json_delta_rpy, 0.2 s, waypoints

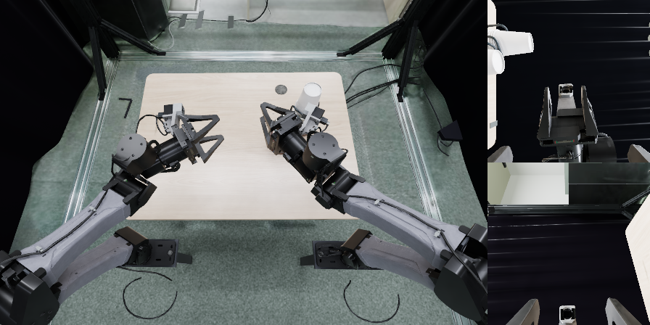R 308 -49 300, 82 58 -2, -2 -1 -100, 55. L 262 70 303, 50 -87 3, -4 1 100, 92. Camera -45 -6 837, 38 1 -92, 1 -100 -1

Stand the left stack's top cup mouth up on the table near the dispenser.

{"right": {"position": {"x": -0.4, "y": -4.2, "z": -4.0}, "rotation": {"roll": -3.1, "pitch": -1.0, "yaw": 0.7}, "grip": 0.59}}
